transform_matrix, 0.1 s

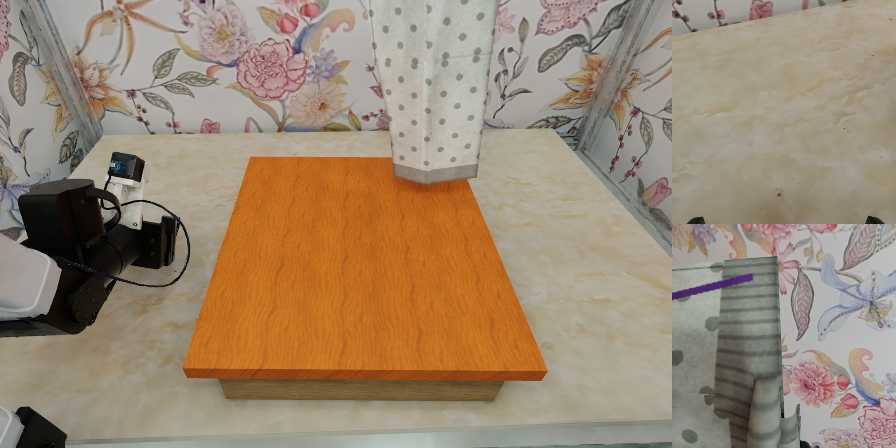R 368 -77 489, 96 10 -28, 27 11 96, 12. L 369 305 80, 93 -4 -36, -10 -98 -16, 68. Camera -98 38 472, 75 -2 -66, -3 -100 0
right matrix: -0.126 0.268 0.955 0.368 0.989 0.106 0.101 -0.077 -0.074 0.958 -0.278 0.489; gripper: 0.012
left matrix: 0.345 -0.098 0.934 0.369 -0.182 -0.983 -0.036 0.305 0.921 -0.157 -0.357 0.080; gripper: 0.068

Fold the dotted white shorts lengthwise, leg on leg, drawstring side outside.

right matrix: -0.127 0.268 0.955 0.368 0.989 0.105 0.102 -0.077 -0.073 0.958 -0.278 0.489; gripper: 0.009
left matrix: 0.345 -0.098 0.934 0.369 -0.180 -0.983 -0.037 0.305 0.921 -0.156 -0.357 0.080; gripper: 0.067
